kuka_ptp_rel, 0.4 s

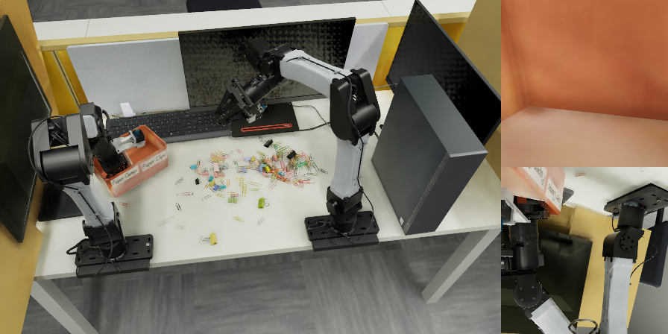R joints 30 96 85 -58 -59 101, 237 -7 248, -27 83 -48, -90 -40 -19, 31. L joints 7 83 42 -33 11 70, 281 314 42, 29 -15 -94, -87 -45 -20, 38. Camera -559 16 977, 64 -8 -76, -12 -99 0

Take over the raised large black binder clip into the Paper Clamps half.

R: GRIP(20.3)
L: PTP_REL {A1 0.21, A2 -3.60, A3 4.76, A4 -12.48, A5 -0.02, A6 1.54}
L: GRIP(36.9)
